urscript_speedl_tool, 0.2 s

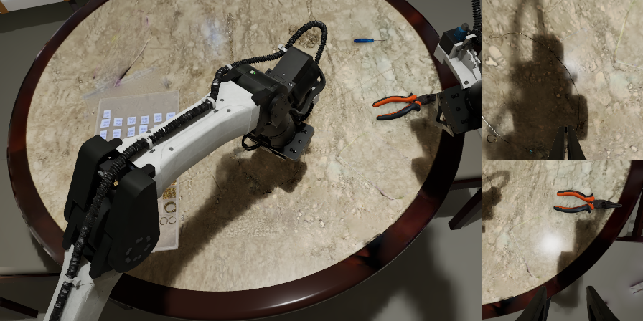R 290 560 397, -12 91 39, 96 0 29, 40. L 33 664 414, 21 95 22, 82 -5 -57, 3. Camera 727, -8 86 51, 100 9 0

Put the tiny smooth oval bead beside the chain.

speedl(in_tool([0.000, 0.000, 0.000, 0.00, 0.00, 0.00]), a=5) # right
rq_move(146) # right
speedl(in_tool([0.020, 0.022, 0.028, 0.00, 0.04, 0.05]), a=5) # left
rq_move(255) # left
